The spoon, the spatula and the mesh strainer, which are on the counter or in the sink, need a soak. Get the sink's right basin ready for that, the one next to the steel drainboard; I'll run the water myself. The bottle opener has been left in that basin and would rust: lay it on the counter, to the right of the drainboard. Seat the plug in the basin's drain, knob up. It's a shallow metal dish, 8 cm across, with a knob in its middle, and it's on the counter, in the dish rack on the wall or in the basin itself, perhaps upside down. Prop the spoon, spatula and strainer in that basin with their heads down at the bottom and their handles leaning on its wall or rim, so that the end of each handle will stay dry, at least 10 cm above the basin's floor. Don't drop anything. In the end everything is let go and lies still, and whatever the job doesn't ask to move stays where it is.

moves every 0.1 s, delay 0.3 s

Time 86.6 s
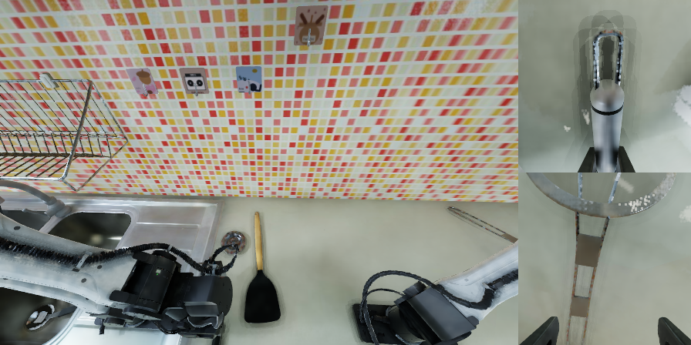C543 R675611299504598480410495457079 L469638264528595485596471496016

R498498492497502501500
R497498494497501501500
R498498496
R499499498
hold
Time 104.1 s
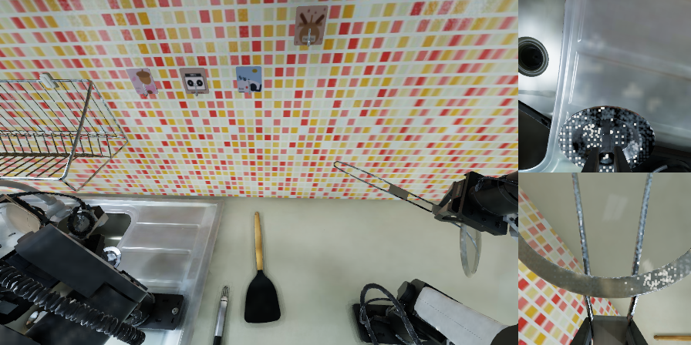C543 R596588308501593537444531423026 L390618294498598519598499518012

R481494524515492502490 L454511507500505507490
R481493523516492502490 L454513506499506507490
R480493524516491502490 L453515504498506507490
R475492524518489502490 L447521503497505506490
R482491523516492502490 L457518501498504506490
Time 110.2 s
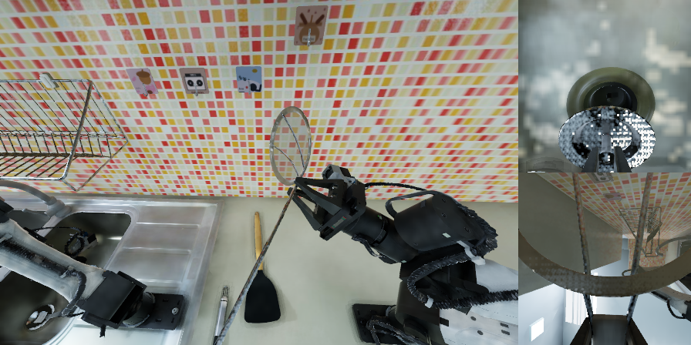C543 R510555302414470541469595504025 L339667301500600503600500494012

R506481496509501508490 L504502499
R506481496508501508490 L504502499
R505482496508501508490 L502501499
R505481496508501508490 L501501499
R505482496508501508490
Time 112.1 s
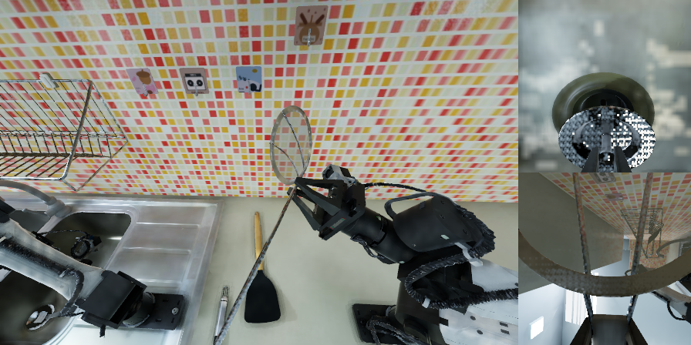C543 R510555302414469541469595506025 L341673301502600502600498493012

R504483496506500507490 L498508499
R505483496506500507490 L498507499
R505483496506500507490 L498507499
R504484496506500507490 L498507499
R504484496506500507490 L497507499
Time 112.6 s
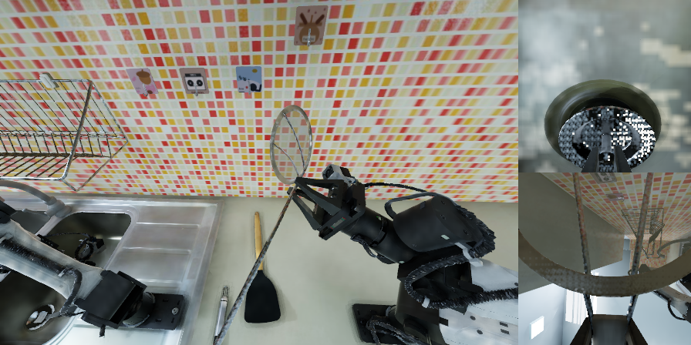C543 R510555302414469541468595506025 L341677301501600502600499493012

R504485496506500506490 L497506499
R505485496506500506490 L499506499
R505485496506500506490 L500505498
R504485496505500506490 L501506498
R504485495505500506490 L501506498
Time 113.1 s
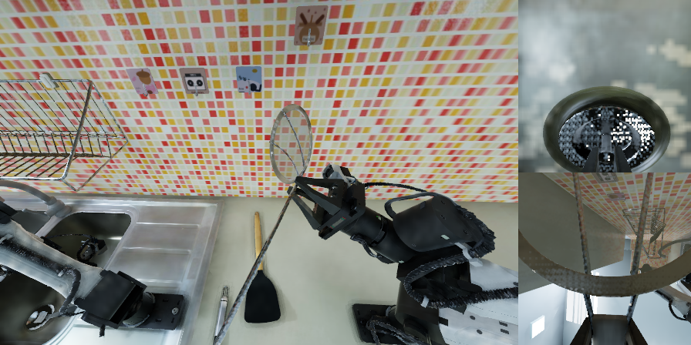C543 R510555302414468541468594507025 L340679301500600503600500493012

R504485496505500506490 L500505498
R504485496505500506490 L500505498
R504486497505500506490 L501506498
R504485496505500506490 L501506498
R505485496505500506490 L500505498
R505485496506500506490 L500505498
R504486496505500506490 L500505498
R504486496505500506490 L501505498
R504485496505500506490 L501505498
R504485496505500506490 L500505498
R504486496505500506490 L501506498
R505485496505500506490 L501506498
R505485496505500506490 L500505498
R504486496505500506490 L501505498
R504487497505500506490 L501505498
R504486497505500506490 L501505498
R504485496505500506490 L500505498
R504485496506500506490 L500505498
R505485496506500506490 L501506498
R505485496505500506490 L501505498
R505485496505500506490 L500505498
R504485496505500506490 L500505498
R504486496505500506490 L500505498
R504486496505500506490 L500505498
R504487497505500506490 L501505499
R504488497505500505490 L501504499
R503490497504500504490 L501503500
R502492497503500503490 L501503501
R501496498502500502490 L501503501499499499517
R500499500501500501490 L500503501499499499517
R500500500 L500500500499499499514
R500500500500500500490 L498495501
R501498500 L496485501
R501498500 L496477501
R501496499 L497476501
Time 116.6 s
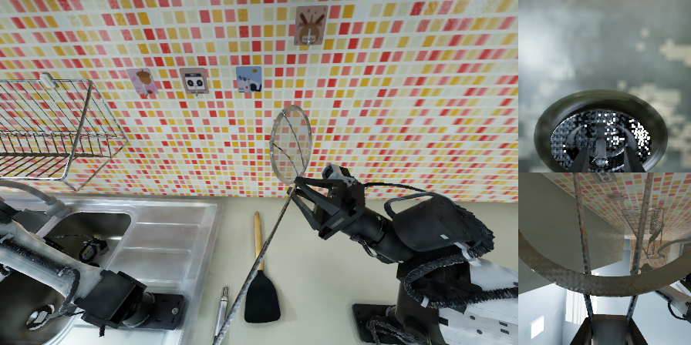C543 R509555303414469541469595506026 L341681301501600502600499493027

R500494498502499503490 L496471501
R501493498502499503490 L495469502
R501492498503500503490 L496470501
R502491497503499504490 L497472500
R501492498503499504490 L498474500
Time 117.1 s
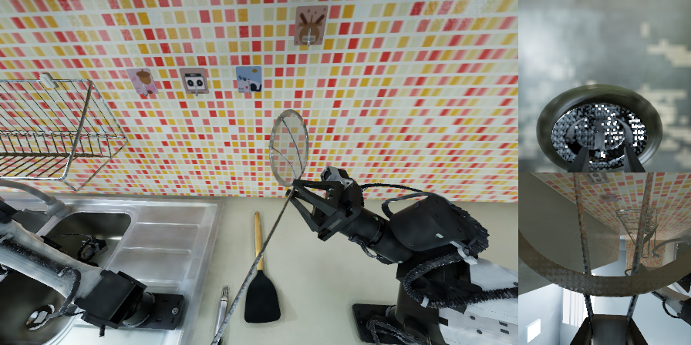C543 R509557303413472541471596504026 L341678301502600502600498493027

R502492499503500504490 L498477500
R502491497503499504490 L498477500
R502490496503499504490 L497476500
R502490497503499504490 L496475500
R501491497503499504490 L496477501
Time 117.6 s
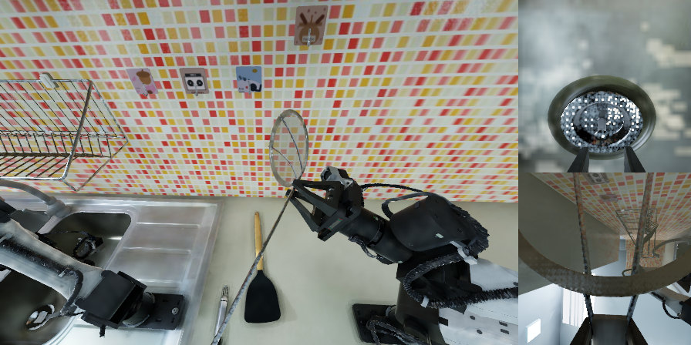C543 R509557303413472541471596504026 L341674301502600501600498493027

R501492497503499504490 L496480500
R502491497503499504490 L496482500
R502490497503500504490 L496482501
R502490497503500504490 L496482501
R502491498503500504490 L495482501
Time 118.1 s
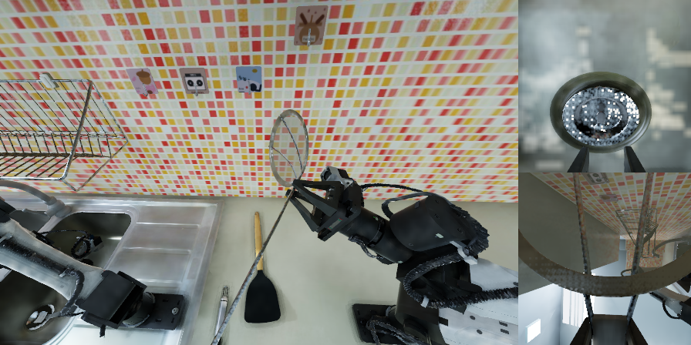C543 R509557303413472541471596504026 L341672301502600501600498493027

R502491499503500504490 L495483501
R502491499503500504490 L495482501
R502491498503500504490 L495482501
R503490497503500504490 L495482501
R503490498503500504490 L495482501
R502491498503500504490 L495483501
R502492499502500503490 L495483501
R502492498503500504490 L495485501
R502492499503500504490 L496488500
R501492499503500503490 L497489500
R502491498503500504490 L496490501
R503490497503500504490 L496492501
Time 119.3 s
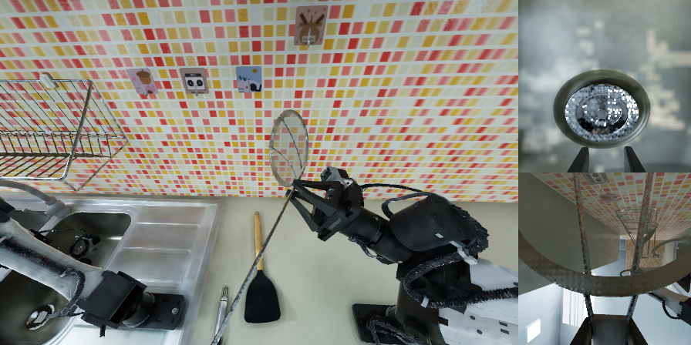C543 R509557303413472541471596504026 L341671301502600501600498493027

R503490498503500504490 L496493501
R502491499503500504490 L496493501
R502492499503500503490 L496493501
R502491498503500504490 L496493501
R502491497503500504490 L496493501
R501492498503500504490 L496493501
R502491499503500504490 L496493501
R502491498503500504490 L496495501
R503490498503500504490 L497497500
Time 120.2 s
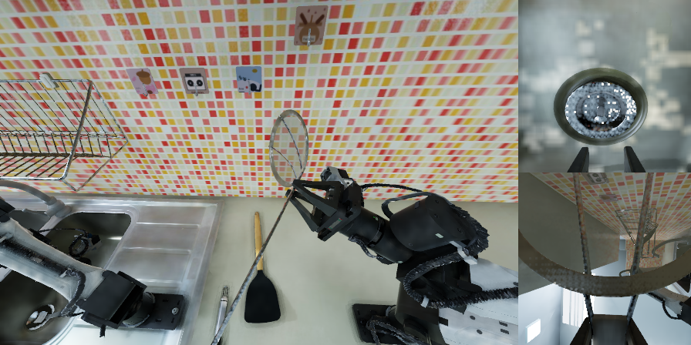C543 R509557303413472541471596504026 L341669301502600501600498493027

R503490498503500504490 L497499500
R502491498503500504490 L497499500
R502492498503500504490 L497499501
R502492499503500504490 L499493500501499501500
R502491498503500504490 L501487499502498501500
R502491498503500504490 L507471496504496500500
R503490498503500504490 L515460494505494498500
R503491498503500504490 L529449492507491495500
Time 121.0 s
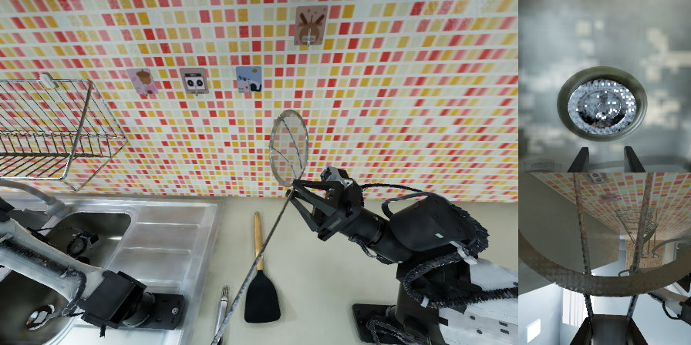C543 R509557303413472541471596504026 L340667301501600502600499493027

R502491498503500504490 L537444492509489494500
R502492498503500504490 L549445494510489492500
R502492499503500504490 L556449497510490490500
R502491498503500504490 L565456499510491488500
R502491498503500504490 L570462501509491487500
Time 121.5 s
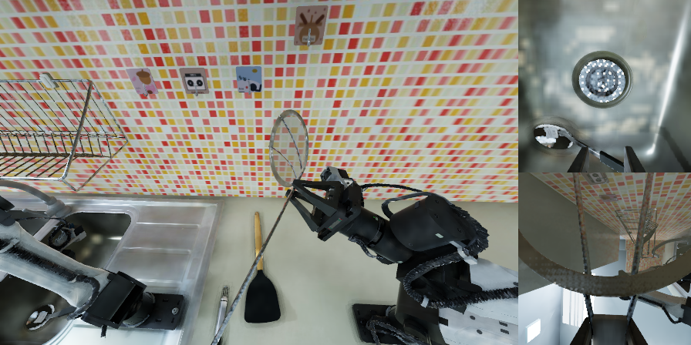C543 R509557303413472541471596504026 L344647299495600507600505501027

R503490498503500504490 L568472502508492487500
R503491498503500504490 L562480503507493487500
R502491498503500504490 L558486505507494487500
R502492498503500504490 L545493506506495489500
R502492499503500504490 L544494506506496490500
